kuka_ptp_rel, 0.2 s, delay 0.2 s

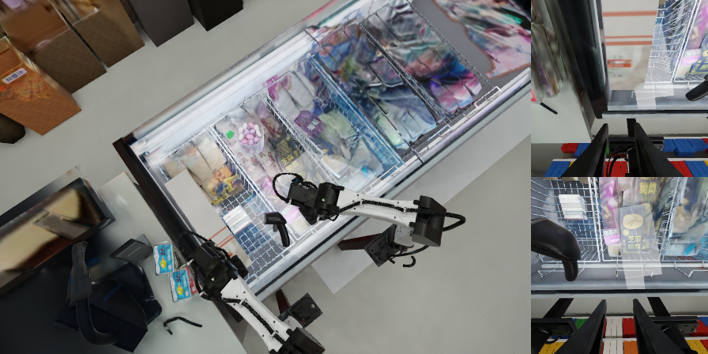R joints 37 98 76 -69 1 37, 245 -48 524, 0 -2 -100, 0 -100 2, 35. L joints 12 87 66 -70 0 12, 247 283 532, -1 0 -100, 0 -100 0, 34. Camera 229 166 1620, 18 -14 -97, -60 -80 0

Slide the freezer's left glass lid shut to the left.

END
